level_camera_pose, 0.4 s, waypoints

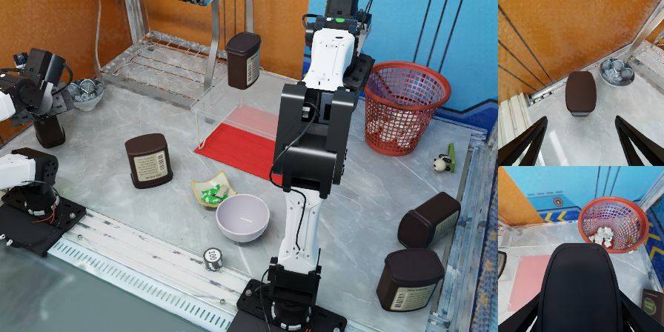R 210 544 863, 34 72 60, 86 2 -51, 72. L -500 662 919, -38 60 71, 88 -2 48, 94. Camera 807, 0 68 73, 100 0 0
R553636466534572560586502449072 L375666480462560571588498548094

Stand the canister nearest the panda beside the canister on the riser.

R522629494535566567587504451031 L372674490463558573588497547095
